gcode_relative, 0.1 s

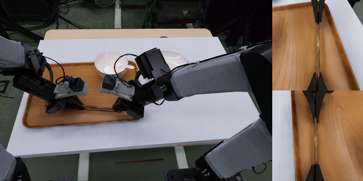R 230 -2 35, 13 70 -70, 98 -17 0, 5. L 250 112 17, -11 -72 -68, -99 17 -1, 4. Camera -84 -6 550, 59 -10 -80, -10 -99 5

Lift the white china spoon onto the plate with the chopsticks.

T1 G91 G1 X-1.8 Y0.7 Z-0.4 A-0.1 B0.2 C0.4 S43.1
T2 G91 G1 X-0.1 Y-0.1 Z-0.4 A0.0 B0.0 C0.0 S0.0
